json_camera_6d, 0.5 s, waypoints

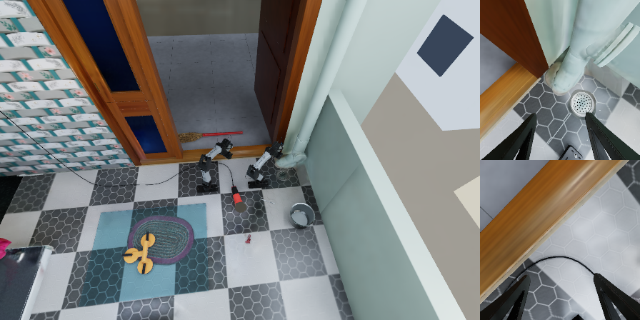R -130 -42 2335, 20 34 92, 81 47 -35, 91. L 362 -57 2233, 43 8 90, 73 55 -40, 71. Camera 2051, 3 -57 -82
{"right": {"position": [-0.130, -0.042, 2.335], "rotation": [0.555, -0.812, 0.179, 0.807, 0.474, -0.352], "gripper": 0.091}, "left": {"position": [0.362, -0.057, 2.233], "rotation": [0.532, -0.828, -0.178, 0.732, 0.555, -0.395], "gripper": 0.071}}

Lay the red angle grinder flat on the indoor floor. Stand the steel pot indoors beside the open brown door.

{"right": {"position": [-0.127, -0.033, 2.334], "rotation": [0.569, -0.803, 0.177, 0.791, 0.476, -0.385], "gripper": 0.092}, "left": {"position": [0.359, -0.049, 2.236], "rotation": [0.538, -0.826, -0.165, 0.731, 0.555, -0.396], "gripper": 0.072}}
